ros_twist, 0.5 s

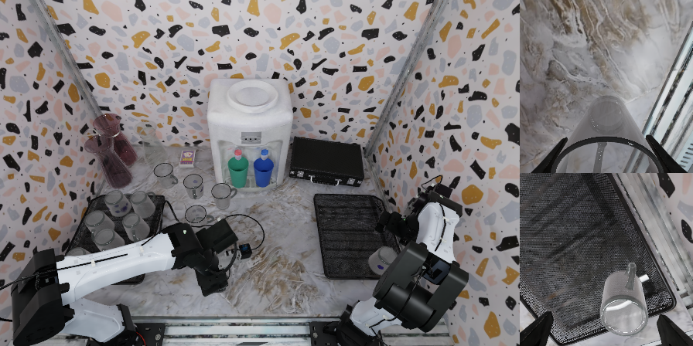R 245 -470 134, 22 0 -98, -55 -83 -12, 98. L 138 58 100, 5 -24 -97, -93 -36 4, 73. Camera -127 -31 872, 65 -3 -76, -1 -100 4

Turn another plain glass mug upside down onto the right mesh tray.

right_twist: {linear: {x: 0.090, y: 0.163, z: 0.162}, angular: {x: 0.66, y: -1.20, z: 0.01}}
right_gripper: {position: 0.098}
left_twist: {linear: {x: 0.054, y: -0.106, z: 0.051}, angular: {x: -0.85, y: 0.32, z: 0.52}}
left_gripper: {position: 0.053}
